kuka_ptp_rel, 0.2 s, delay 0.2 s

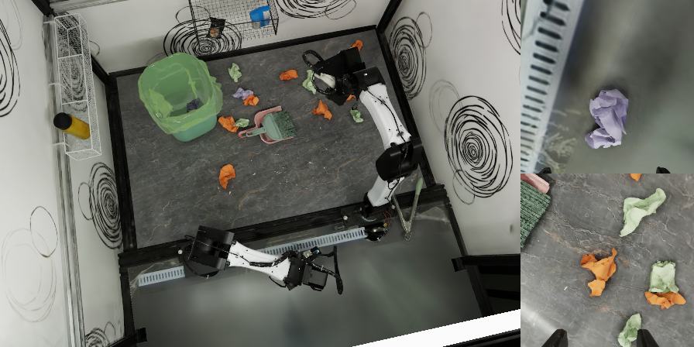R joints 7 104 101 -66 -5 -34, 413 -238 207, 35 13 -93, 65 -74 14, 43. L joints -118 97 68 -61 0 -49, -136 40 81, 0 0 -100, -93 -36 0, 62. Camera -103 135 1350, 24 -6 -97, -21 -98 1

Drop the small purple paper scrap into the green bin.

R: GRIP(43.9)
L: PTP_REL {A1 0.03, A2 2.35, A3 -2.13, A4 4.48, A5 -0.14, A6 0.10}
L: GRIP(64.3)
